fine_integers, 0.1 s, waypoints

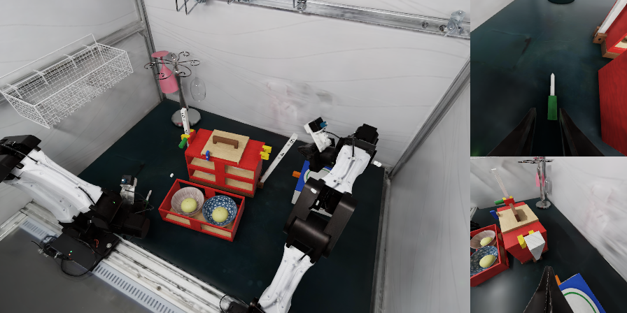R 473 -235 232, 33 84 -42, 93 -36 0, 0. L 155 224 43, 70 28 -65, 38 -93 1, 36. Camera -134 -299 817, 61 30 -73, 44 -90 0
47254,-23489,23245,-18470,-12653,-11790,0,15499,22418,4268,-26733,-5308,-12307,3608

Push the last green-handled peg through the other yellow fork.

47365,-23518,23437,-18470,-12653,-11790,0,16470,21990,2813,-26906,-5009,-12344,3624
